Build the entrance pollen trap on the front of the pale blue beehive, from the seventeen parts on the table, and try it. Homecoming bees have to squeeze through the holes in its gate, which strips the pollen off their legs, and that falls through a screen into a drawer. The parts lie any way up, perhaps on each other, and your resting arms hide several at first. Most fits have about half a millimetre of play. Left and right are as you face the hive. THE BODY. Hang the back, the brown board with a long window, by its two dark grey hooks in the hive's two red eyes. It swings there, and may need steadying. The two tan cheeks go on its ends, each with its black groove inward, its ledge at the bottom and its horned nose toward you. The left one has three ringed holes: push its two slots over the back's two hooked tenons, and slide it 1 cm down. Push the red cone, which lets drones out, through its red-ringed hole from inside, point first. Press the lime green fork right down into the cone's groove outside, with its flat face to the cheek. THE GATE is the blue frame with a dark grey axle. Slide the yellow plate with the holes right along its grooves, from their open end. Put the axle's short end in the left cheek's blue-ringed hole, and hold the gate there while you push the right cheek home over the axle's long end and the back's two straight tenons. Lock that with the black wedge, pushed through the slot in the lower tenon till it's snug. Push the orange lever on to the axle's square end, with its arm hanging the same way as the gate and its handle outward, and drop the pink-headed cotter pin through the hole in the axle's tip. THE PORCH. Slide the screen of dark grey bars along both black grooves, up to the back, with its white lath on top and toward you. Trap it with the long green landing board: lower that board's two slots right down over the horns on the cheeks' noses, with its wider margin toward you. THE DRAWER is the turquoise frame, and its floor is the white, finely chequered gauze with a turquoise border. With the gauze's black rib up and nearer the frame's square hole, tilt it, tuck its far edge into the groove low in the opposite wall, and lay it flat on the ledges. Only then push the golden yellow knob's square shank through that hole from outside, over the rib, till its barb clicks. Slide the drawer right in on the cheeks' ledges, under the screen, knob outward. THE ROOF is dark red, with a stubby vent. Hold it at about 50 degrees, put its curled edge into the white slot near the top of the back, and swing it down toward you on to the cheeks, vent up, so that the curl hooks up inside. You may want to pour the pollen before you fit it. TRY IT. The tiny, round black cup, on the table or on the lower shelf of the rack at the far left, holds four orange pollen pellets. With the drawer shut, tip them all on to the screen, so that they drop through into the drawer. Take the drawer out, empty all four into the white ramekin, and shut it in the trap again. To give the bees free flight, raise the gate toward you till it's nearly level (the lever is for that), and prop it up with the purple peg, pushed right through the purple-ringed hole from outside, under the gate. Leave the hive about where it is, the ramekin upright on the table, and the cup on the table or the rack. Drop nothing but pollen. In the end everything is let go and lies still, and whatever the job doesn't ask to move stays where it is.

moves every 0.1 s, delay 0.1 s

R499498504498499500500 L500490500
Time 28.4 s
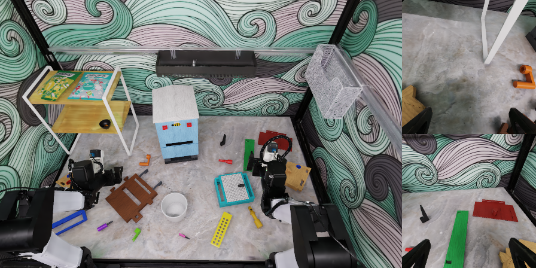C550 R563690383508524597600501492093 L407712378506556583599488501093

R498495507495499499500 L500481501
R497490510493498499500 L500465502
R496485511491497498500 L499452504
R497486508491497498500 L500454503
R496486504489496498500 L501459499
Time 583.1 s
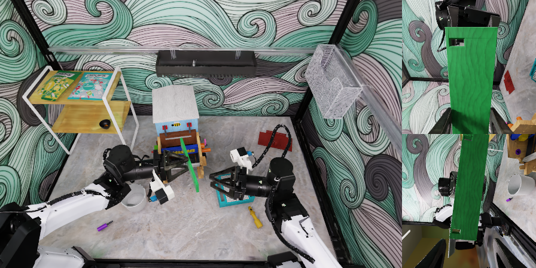C550 R508654332402505518508598517056 L492654346599499514502600497044

R504516511524510488500
R505516511524510487500 L502502503496499501490
R505517511523510486500 L504503506492498502490
R505517510523509485500 L508505511486495503490
R506517509523508485500 L511506515481494505490
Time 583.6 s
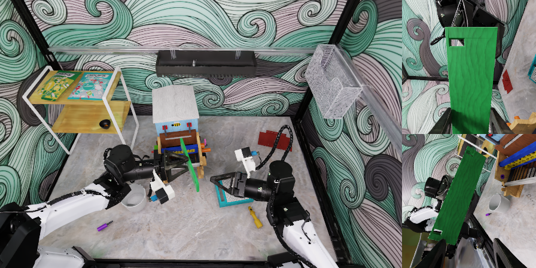C550 R510659335405512530525587543056 L493654347599500516501600493044

R506517508522507484500 L512511517477492507490
R507518507522506483500 L511517519474491508490
R507517506522505482500 L510524518472490510490
R508518506521504481500 L509528517471489511490
R508519505520504480500 L508527515471489511490
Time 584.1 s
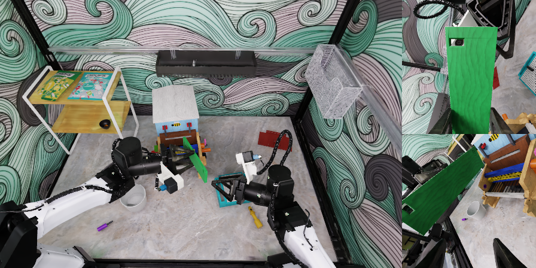C550 R513665337411520541543566562056 L497655352596513525495595469044

R508519505520503480500 L507527513472488511490
R509519503519502479500 L505527511473488512490
R510519503519502478500 L503528509473487512490
R510519503518501478500 L501527507474487513490
R510519502518500478500 L499528505475486513490
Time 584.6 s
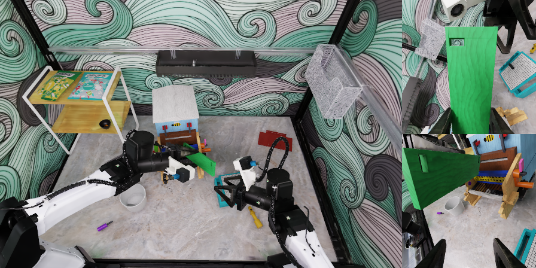C550 R517672338419531550558534574056 L499661355588535532490580440044

R509518502515500481500 L497527503475486514490
R507515501512500483500 L494528501476486514490
R504510501507500489500 L492527499477485515490
R502505501504500493500 L490527496478485516490
R501502501502500497500 L488525494478485517490
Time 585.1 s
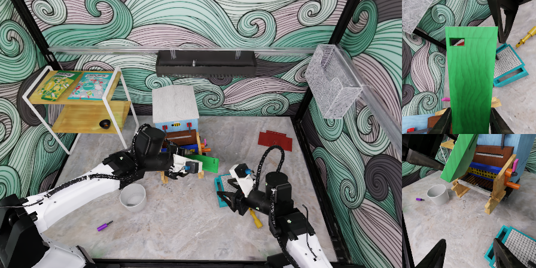C550 R519676338424538553561515578056 L497666355577554535490563423044

L486524493479484517490
L485525496480484517490
L485526497481484517490
L485526500482484517490
L485526500484484518490
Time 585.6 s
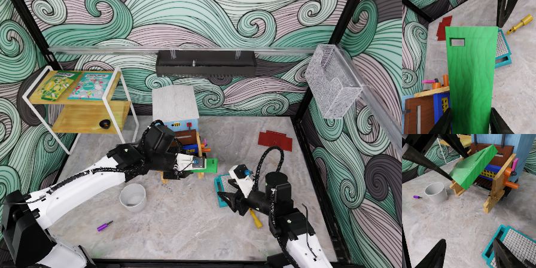C550 R520677338424538553561514578056 L494670354559573534496545411044

L485523500485485518490
L484522499486485518490
L482521498486485518490
L480521496486485519490
L479522496487485520490
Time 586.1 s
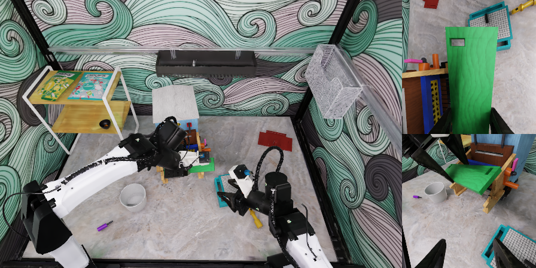C550 R519677338424538553561513578056 L490674356538587532505533406044

L479522497488485521490
L481525500489487519490
L485526502491490516490
L488525503493492513490
L490521502494494510490
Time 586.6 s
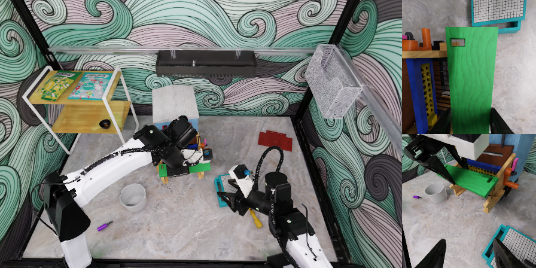C550 R519677338424538553562514578056 L487679357519594528514526404044

L492518502496496507490
L494516501496498505490
L495517501496499505490
L495518500496499505490
L495520501496499505490
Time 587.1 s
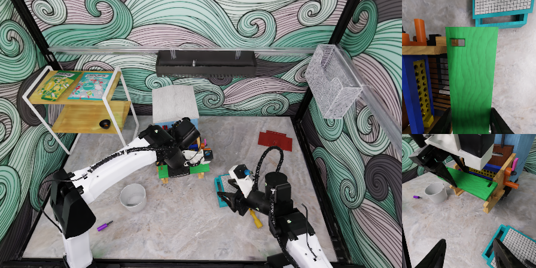C550 R519677338424538553562514578056 L486682358516595527515525404044

L495521501497499504490
L495520501497499504490
L495519500497499504490
L496514501497499504490
L495514501497499504490
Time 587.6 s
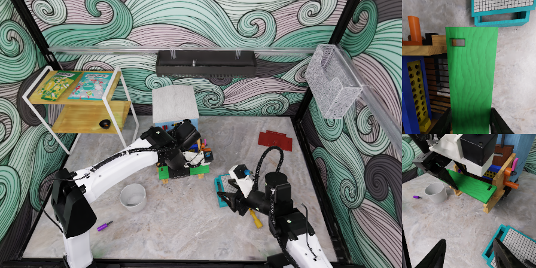C550 R519677338424538553562514578056 L486683358515595527515525404044

L495514500497499504490
L495514500497499504490
L495512500497499503490
L496510499497499503490
L496505499
L498502499
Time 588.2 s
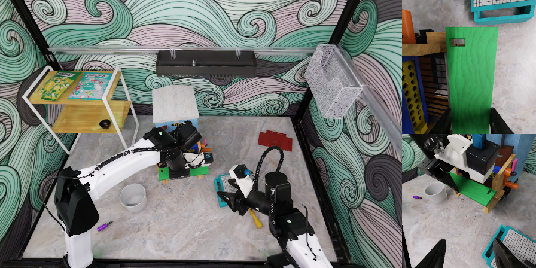C550 R519676338424538553561514578056 L486687359512596525515524404044

L498500498
L498499499
hold
hold
hold
